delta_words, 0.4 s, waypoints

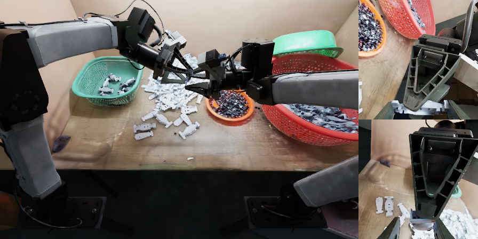R 31 335 396, -97 18 18, 10 -36 93, 41. L 20 322 405, 90 34 -26, 22 -89 -41, 62. Camera 549, 0 80 60, 100 0 0

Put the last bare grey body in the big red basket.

R left 2 up 6 away 7 tipaway 1 cw 1 close 23 L down 1 tipaway 0 close 7
